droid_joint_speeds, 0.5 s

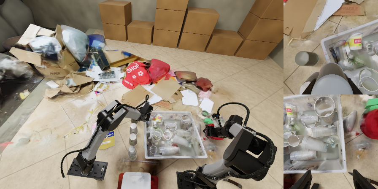R joints -34 91 51 -32 -19 -33, 296 -446 356, 42 11 -90, 5 -99 -10, 67. L joints -39 133 80 -3 -16 -21, 438 12 262, 59 -12 -80, -23 -97 -2, 49. Camera -114 11 1104, 68 5 -73, 11 -99 3

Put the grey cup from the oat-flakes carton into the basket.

[-0.07, 0.28, -0.01, 0.22, -0.04, -0.10, 0.29, -0.16, 0.39, 0.63, -0.30, -0.11, -0.14, 0.51]
